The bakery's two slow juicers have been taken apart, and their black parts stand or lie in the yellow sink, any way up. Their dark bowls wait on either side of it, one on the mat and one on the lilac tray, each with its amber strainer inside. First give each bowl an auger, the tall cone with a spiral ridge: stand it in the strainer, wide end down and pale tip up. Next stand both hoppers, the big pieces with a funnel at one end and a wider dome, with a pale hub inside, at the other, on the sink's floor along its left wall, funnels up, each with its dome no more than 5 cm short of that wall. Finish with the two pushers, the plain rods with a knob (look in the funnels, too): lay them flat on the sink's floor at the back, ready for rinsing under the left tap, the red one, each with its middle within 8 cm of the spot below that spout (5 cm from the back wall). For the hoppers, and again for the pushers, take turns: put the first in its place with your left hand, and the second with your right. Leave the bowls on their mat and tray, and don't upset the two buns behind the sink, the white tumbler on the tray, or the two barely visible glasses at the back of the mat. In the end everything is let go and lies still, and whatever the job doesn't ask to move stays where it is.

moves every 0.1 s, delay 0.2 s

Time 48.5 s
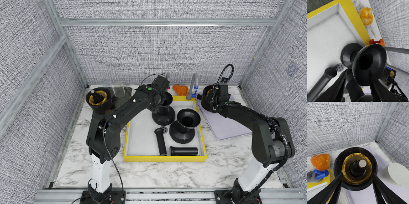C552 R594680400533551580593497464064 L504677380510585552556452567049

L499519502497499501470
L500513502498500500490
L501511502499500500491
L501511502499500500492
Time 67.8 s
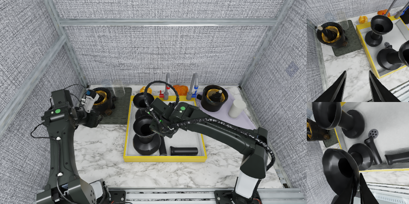C552 R503671335472590534588538471010 L436658348527576559593495464050

R490487505505501507491
R492485505504501506491
R493485505504501506491
R494484505504501506491
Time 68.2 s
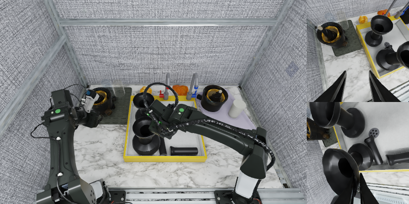C552 R502672335472590534588539471010 L436658348527576559593495464050

R494484505504501506491
R494485505504501506491
R495485504504501505491
R496486503503500505491
R498488501502500504491
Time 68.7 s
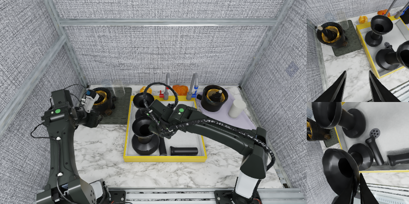C552 R501672336470589535587540471010 L436658348527576559593495464050

R498489500502500503491
R499490500
R500491499
R500492500
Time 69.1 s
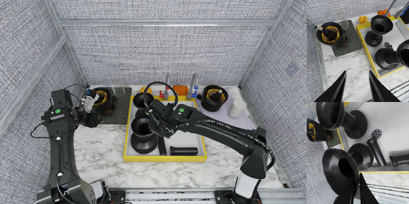C552 R500671336469588536586542471010 L436658348527576559593495464050

R500494500
R499497500
hold
hold
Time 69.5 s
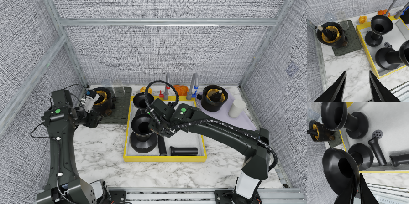C552 R500668336467587537585544472010 L436658348527576559593495464050

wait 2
R495504502502500504491
R490506503504499509491
R492519501503499508491
R497530499501499504491
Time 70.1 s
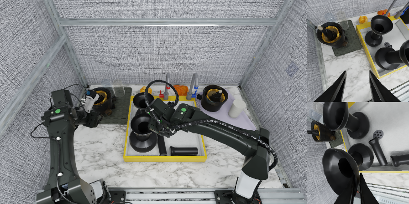C552 R499668336466586538584546472010 L436658348527576559593495464050

R498532498
R499531498499499500491
R499524498
R499518498
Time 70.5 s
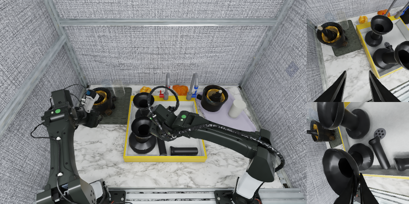C552 R500676336464584540583548473010 L436658348527576559593495464050

R500516498499500500491
R502515497
R501511497
R502511497
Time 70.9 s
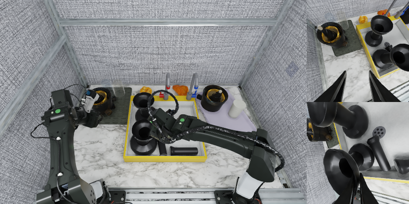C552 R500680336464584539583548473010 L436658348527576559593495464050

R502510497499499499540
R502509497499499499540
R504511497498499498530
R507516495497499495500
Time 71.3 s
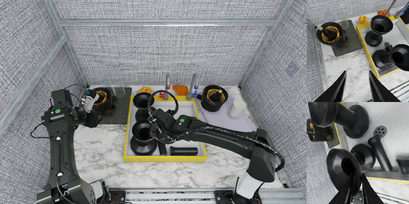C552 R499680336462583540582551473034 L436658348527576559593495464050

R508521494496499494500
R507519495496499494500
R506515496497499495500
R503510497497499497500
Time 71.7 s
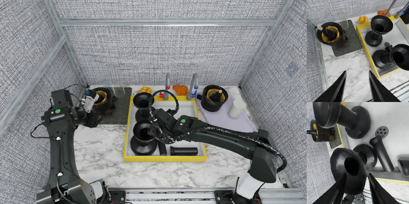C552 R499680336461583541582551473050 L436658348527576559593495464050

R503509497498499497500
R509504493497499495500 L511501497497502499500
R515499489496500494500 L522503495493505498500
R519487484496500494500 L535503495490508498500
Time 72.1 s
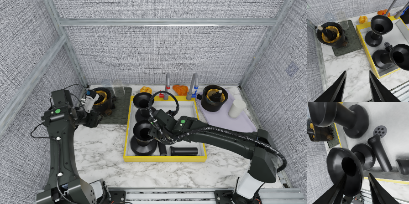C552 R500681336463584540582550473050 L436658348527576559593495464050

R521475480497500495500 L543501497489511497500
R516469484 L533496499493507498500
R516459488501499500500 L532494499494507498500
R518458492502498498500 L536494499493507498500
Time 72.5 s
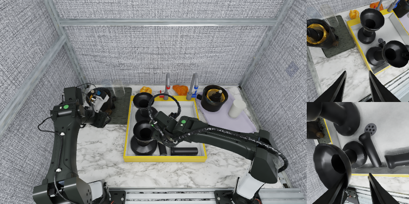C552 R505682331470589535587541471050 L446661347534580549588490454050

R520459493502497496500 L541494501493509498500
R523463503503492494500 L544495501492510498500
R527468512505489492500 L543497499491510498500
R529473519506487490500 L542497499491510498500
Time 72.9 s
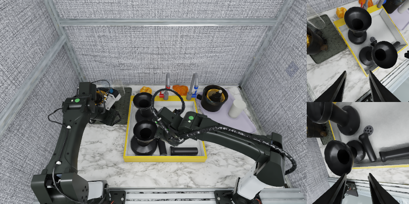C552 R509672328471589534588539474050 L459661347541583539582485445050

R534475522507486490500 L543497497491510498500
R535475520507486491500 L543497495490511498500
R537476519508485492500 L545496494490511498500
R539475515508486494500 L546497495491512498500
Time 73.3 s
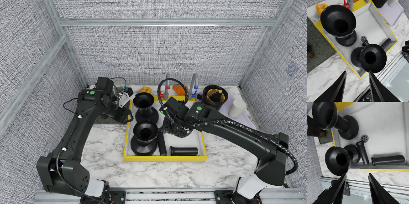C552 R517667334476590535594531485050 L473662348546585525574479436050

R541475512508486496500 L547498494491512497500
R542479509508486496500 L547499494491512496500
R530487503505489497500 L533497494493507496500
R528491502505489497500 L533499494493507496500
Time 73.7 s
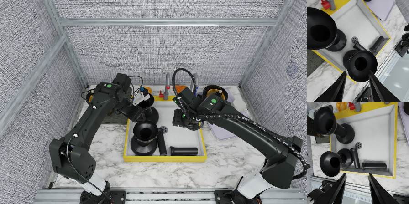C552 R530661340478589539597525497050 L487663348548587512565474428050

R530492503505489497500 L536501493493508496500
R538491505506489498500 L544503495493510496500
R541488506508489499500 L548508494492511496500
R538487503509487500500 L547510496493510495500
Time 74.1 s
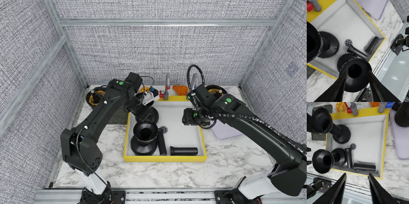C552 R541660341479589540598520506050 L497665348550587503558469424050

R536489503510486500500 L546510497494509495500
R521490504508488501500 L533504498497506495500
R521491504509487500500 L534505498497506494500
R523491505510487500500 L535508497497506494500
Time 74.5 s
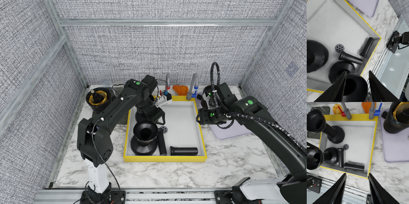C552 R556658342478588543598517514050 L510671347550586492549464421050

R533492504511487500500 L542513497497508494500
R537490504513487500500 L545520493495510494500
R535489504514486500500 L543522490495510494500
R532490504514486499500 L540520490495510493500
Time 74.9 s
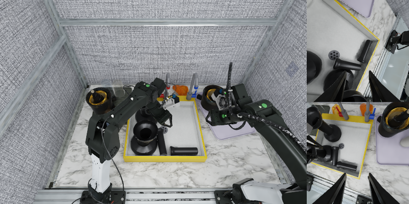C552 R567658342477586546596514522050 L520677347551585486542461418050

R530491505513487498500 L533522486495513493500
R529492505513488497500 L528526483495516493500
R526492505512489498500 L523525482495517494500
R526494504510492497500 L510520481494516495500
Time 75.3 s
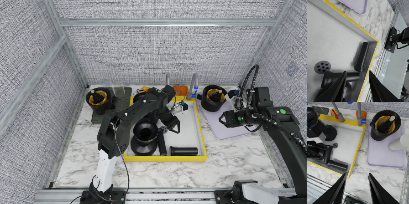C552 R581658342476582552595509529050 L529687344551583476533455417050

R524494504509495497500 L499514481494515495500
R522495503508497497500 L492508481494513495500
R513494503507497498500 L493504481494511497500
R504493503506497499500 L489505483493509498500
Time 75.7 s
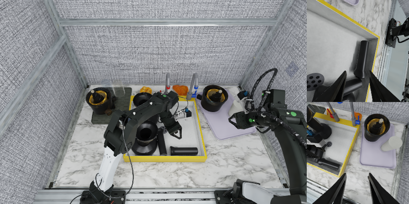C552 R592659342479580555595504531050 L532695340549580467520452414050

R498492504505496501500 L487504485493507497500
R497492504505497502500 L486506486493506498500
R497492504505498502500 L488506484493505499500
R497493504504499502500 L494503484494504498500
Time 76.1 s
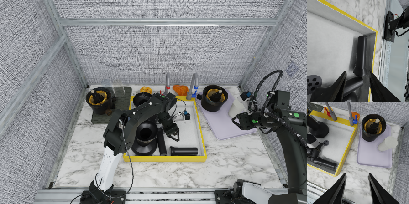C552 R595659342480580556595501532050 L529697338548579462512451414050

R498494503504499501500 L497502483494503498500
R499495502 L498502484494503498500
R500497501 L499499486495502498500
L500497487496502498500
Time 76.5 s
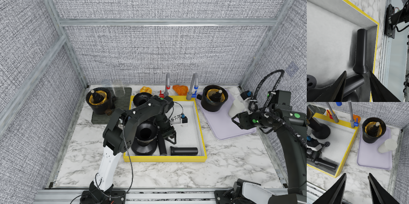C552 R594658343478578559594501534050 L526701336546578458510449415050

L500496488496502498500
L501494489496502498500
L501492490496501498500
L501492489496501498500
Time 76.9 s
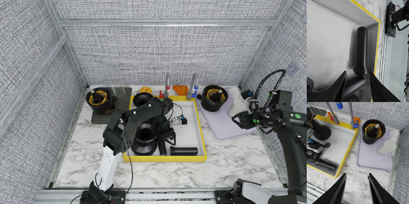C552 R594657343478577560594501534050 L526702335546578458509449415050

L500492489496501498500
L500492489495501498500
L500491492496501498500
L500492493
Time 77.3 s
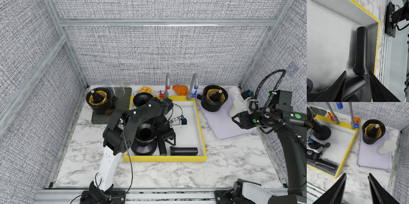C552 R594657343478577560594501534050 L526703335547577457508448415050

L500493495
L500494498
L500495500
L500496501
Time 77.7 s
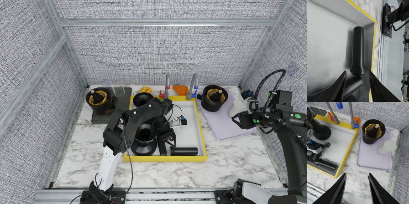C552 R594657343478577560594501534050 L526702333547575454507445417050

L501496502
L501497502
L501499502
L501499502
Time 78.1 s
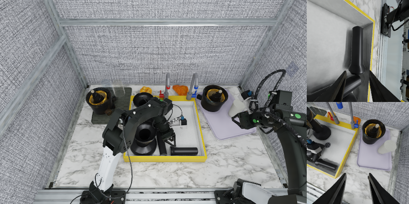C552 R594657343478577560594501534050 L526701333547575454507444417050

L501500502
L501500502
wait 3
L508507502505500499500
L515514503509500497500
L519523495508500497500
L519532486505500500500
L515533485
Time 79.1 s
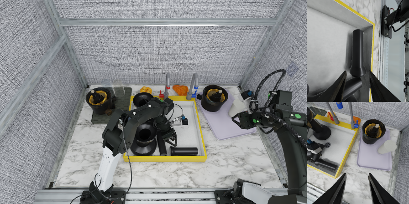C552 R594657343478577560594501534050 L528701333549575457505448415050

L511530487501498503500
L506525491500498504500
L502522493499498504500
L499519495499498504500
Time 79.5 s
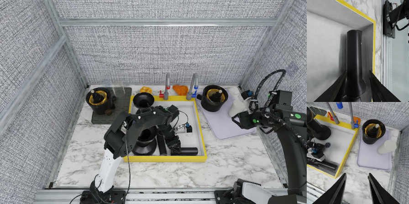C552 R594657343478577560594501534050 L533708327549576457503449414050

L497519496499498505500
L496517497499499505500
L496516498499499504500
L496516498499499504460
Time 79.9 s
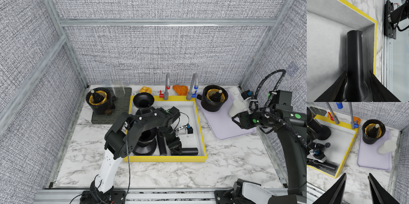C552 R594657343478577560594501534050 L534709326550576457504449414050

L496516498499499504460
L495515496498499504466
L495514496498499504466
L495514496498500504466
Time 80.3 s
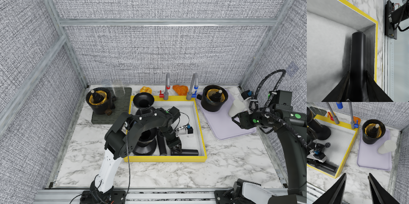C552 R594657343478577560594501534050 L534709326550576458504450414036

L494509495498500505490
L492504493497500506490
L494497495498500505490
L496489497499500504490
L496490497499500504490
L496490497499500503490
L497492497
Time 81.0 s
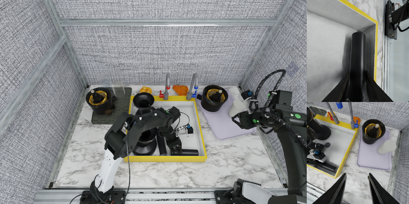C552 R594657343478577560594501534050 L534709326549576458505450414036

L498492497
L498492497
L498492497
L498492497
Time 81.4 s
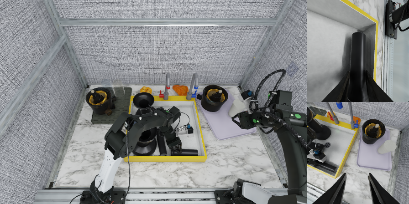C552 R594657343478577560594501534050 L534709326548577458505450414036

L499493497
L500493497
L501494497
L501495497
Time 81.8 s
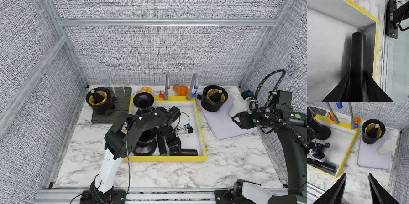C552 R594657343478577560594501534050 L533708326547578458507450414036

L502496498
L502497498
L502498498
L502498498
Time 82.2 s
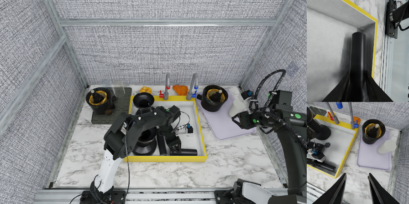C552 R594657343478577560594501534050 L533707326546578459507450414036

L502498498
L502498498
L502498498
L502498498
L502498498
L502498498
L502498498
L502499498
L502499498
L501499498
L496497501500497505490
L492495503501494510490
L490491506501491514490
L488490508503489517490
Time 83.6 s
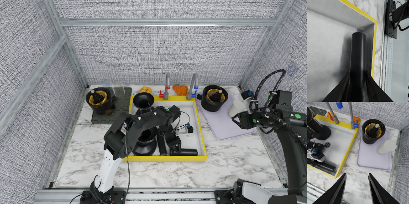C552 R594657343478577560594501534050 L533706326547578458507450414036

L485490513505486520490
L483492518507484522490
L482494526509481522490
L483496537514479521490
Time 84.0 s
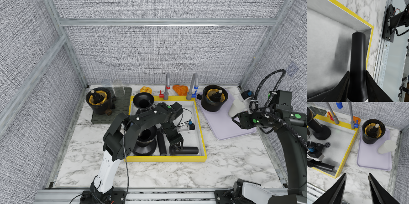C552 R594657343478577560594501534050 L533700326543581460519448417036

L484497545517477520490
L486496549518475519490
L487496552519474518490
L488496554520472517490
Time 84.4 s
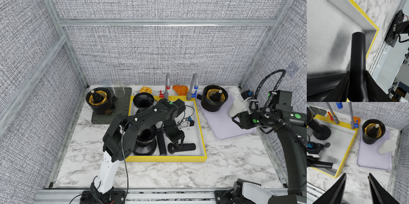C552 R594657343478577560594501534050 L531695328536587467540453421036

L487497554521471516490
L486496555521471515490
L486494555521470513490
L487490555522469512490
